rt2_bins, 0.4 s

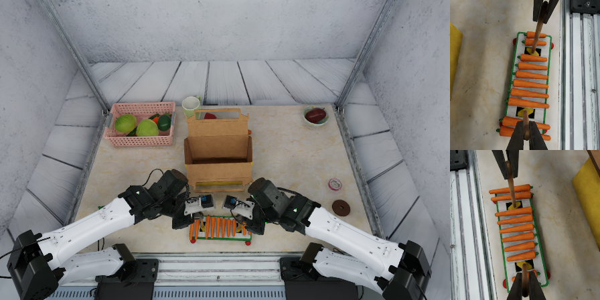R 131 -69 149, 15 60 -78, 97 -22 2, 7. L 139 58 145, 4 -60 -80, -100 -8 1, 7. Camera -140 -36 950, 55 1 -83, 0 -100 -2

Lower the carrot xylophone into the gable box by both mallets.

0 128 128 129 126 125 69 255 128 128 128 130 126 186 255
